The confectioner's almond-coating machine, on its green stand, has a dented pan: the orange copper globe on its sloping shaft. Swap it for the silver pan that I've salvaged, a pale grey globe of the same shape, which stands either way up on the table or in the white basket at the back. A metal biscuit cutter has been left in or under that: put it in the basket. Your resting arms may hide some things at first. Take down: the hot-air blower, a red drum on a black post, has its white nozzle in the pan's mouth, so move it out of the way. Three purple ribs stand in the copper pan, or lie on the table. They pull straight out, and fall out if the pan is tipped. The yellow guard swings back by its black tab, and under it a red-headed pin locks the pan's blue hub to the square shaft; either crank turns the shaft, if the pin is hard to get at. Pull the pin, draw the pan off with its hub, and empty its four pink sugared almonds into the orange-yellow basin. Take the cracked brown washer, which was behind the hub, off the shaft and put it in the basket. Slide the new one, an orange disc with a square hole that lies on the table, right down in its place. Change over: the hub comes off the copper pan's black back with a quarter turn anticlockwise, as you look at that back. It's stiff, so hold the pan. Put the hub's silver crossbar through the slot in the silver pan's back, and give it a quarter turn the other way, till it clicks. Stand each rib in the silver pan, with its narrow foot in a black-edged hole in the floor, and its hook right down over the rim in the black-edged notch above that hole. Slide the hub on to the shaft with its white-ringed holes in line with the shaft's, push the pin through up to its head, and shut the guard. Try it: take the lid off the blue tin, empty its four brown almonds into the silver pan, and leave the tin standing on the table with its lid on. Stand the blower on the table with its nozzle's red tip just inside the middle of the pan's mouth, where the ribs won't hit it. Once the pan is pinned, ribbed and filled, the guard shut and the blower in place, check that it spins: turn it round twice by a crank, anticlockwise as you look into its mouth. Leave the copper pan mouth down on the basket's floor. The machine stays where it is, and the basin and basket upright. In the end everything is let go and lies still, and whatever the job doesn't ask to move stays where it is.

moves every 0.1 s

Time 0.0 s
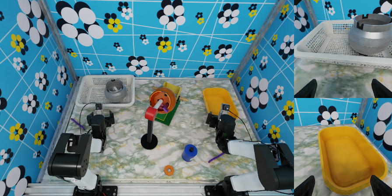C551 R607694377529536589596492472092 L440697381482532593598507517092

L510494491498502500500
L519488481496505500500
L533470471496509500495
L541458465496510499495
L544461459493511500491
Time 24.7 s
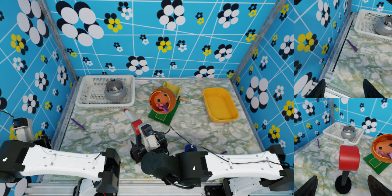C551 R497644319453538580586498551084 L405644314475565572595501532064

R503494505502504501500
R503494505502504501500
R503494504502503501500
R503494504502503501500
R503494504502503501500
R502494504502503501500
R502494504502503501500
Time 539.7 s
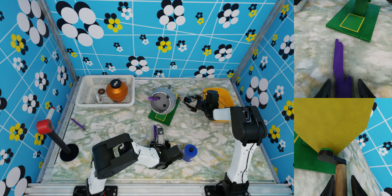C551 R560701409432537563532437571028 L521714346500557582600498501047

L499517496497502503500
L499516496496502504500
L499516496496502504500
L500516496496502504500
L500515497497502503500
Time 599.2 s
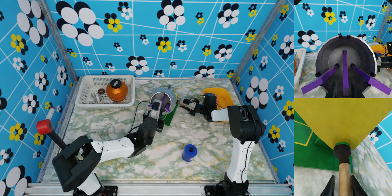C551 R558709405429542557537453580028 L519667367535514593594498465025

L500497499
L499497499
L499498499
L499498499
L499498499
L499498499
L499498499
L499498499
L499499499
L499499499
L499499499
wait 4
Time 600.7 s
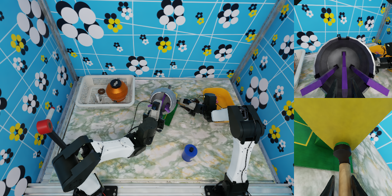C551 R558709405429542557537453580028 L519666367535513593593498465025

hold
hold
hold
hold
hold
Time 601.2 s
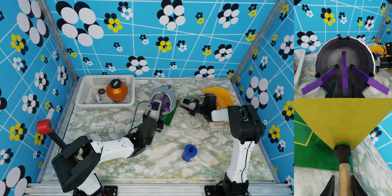C551 R558709405429542557537453580028 L519666367535513593593498465025

hold
hold
hold
L499499501500499500475
L498498501501498499475
L498493499497499500492
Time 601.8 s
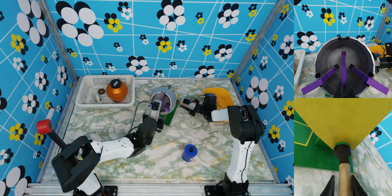C551 R558709405429542557537453580028 L519666367536512593593498464008

L499488496493501502493
L499483495490501503493
L499481495488501504493
L499485495485501506493
L498491494482501508493
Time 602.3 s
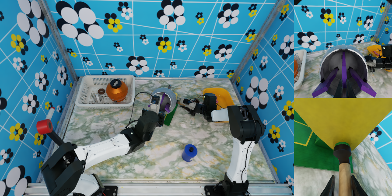C551 R558709405429542557537453580028 L518657365536521591593497463008

L498494495478500510493
L497495496474500511493
L497495501472500512493
L498501505470500514493
L501506508470500514493
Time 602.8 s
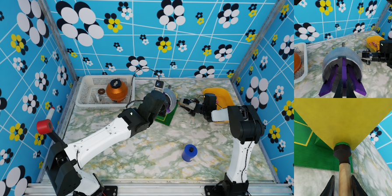C551 R558709405429542557537453580028 L519647367534548581593496463008

L502505509471500513493
L501503509472500512493
L501501510473500512493
L499505504480500509493
L498508498487500506493
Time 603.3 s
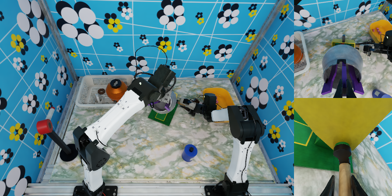C551 R558709405429542557537453580028 L521644373527572563593498463008

L496510494493500503493
L498506497496499502493
L499505499497499501493
L499505500
L499504500
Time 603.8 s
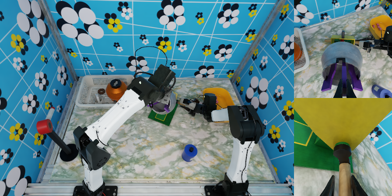C551 R558709405429542557537453580028 L521645372528575561592497462008

L499504500
L499504501
L499504501
L499504501
L499503501
L499504501
L499504501
L499505501
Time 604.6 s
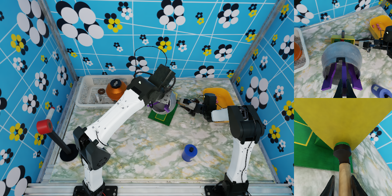C551 R558709405429542557537453580028 L521644371528575560592497462008

L499505501
L500505502
L500505502
L500505502
L500505502
L500505502
L500505502
L500505502
L499504501
L499502501
hold
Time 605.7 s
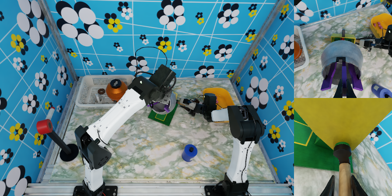C551 R558709405429542557537453580028 L521646372527576559593497463008

hold
hold
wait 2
L497499505
L495498508500500499493
L495498508
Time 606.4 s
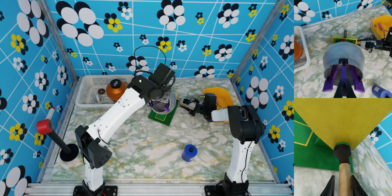C551 R558709405429542557537453580028 L520645373526576560593497464008

L499501505
L504504502
L507507501
L507506502
L507506502
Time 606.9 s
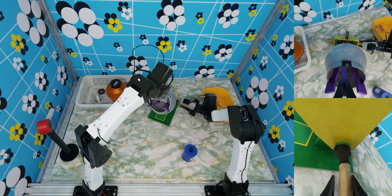C551 R558709405429542557537453580028 L519645375526576560594496465008

L506507502
L506506501
L505505500
L505504500
L504503499
L503500498499502499493
L503500498
L503500498
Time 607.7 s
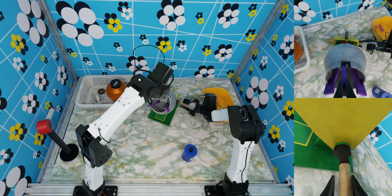C551 R558709405429542557537453580028 L520646375526576560593496465008

L503500498
L503501499
L503501499
L503501498
L502501498
L502500498
L502500498
L502500498
L502500498
L502500498
L502500499
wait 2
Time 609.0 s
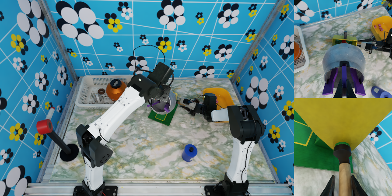C551 R558709405429542557537453580028 L520646375527576559593495464008

hold
hold
L501500499500502501493
hold
L502503500
L503506502
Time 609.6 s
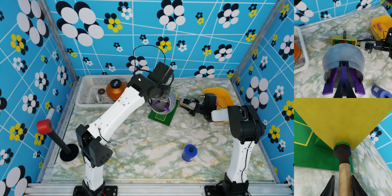C551 R558709405429542557537453580028 L520646375528576559593495463008

L503508503
L504509504
L504510505
L504511506
L504512507
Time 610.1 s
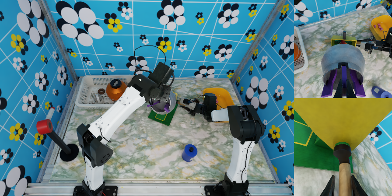C551 R558709405429542557537453580028 L521647375528576559593495462008

L504510506501500501493
L504509505501499501493
L503506504500499502493
L501503504498499502493
L501503504498501501493
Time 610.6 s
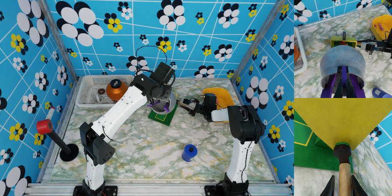C551 R558709405429542557537453580028 L522648377527576558593495463008

L500504502498503499493
L499505500500503498493
L500505500502502497493
L502505499504500499493
L502503497504499500493
